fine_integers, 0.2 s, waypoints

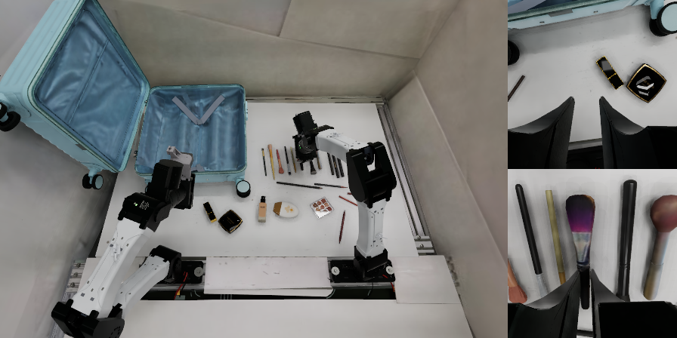R 429 -150 26, 41 4 -91, 7 -100 -1, 11. L 198 249 188, 65 -11 -75, -17 -98 0, 28. Camera -168 40 965, 51 0 -86, -1 -100 0
42926,-15006,2599,-30445,-977,-6634,1075,19805,24879,18766,28713,-2548,10913,2778

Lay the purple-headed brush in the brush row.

42922,-15606,1999,-30573,-1130,-6644,0,19733,24965,18739,28683,-2479,10895,2845
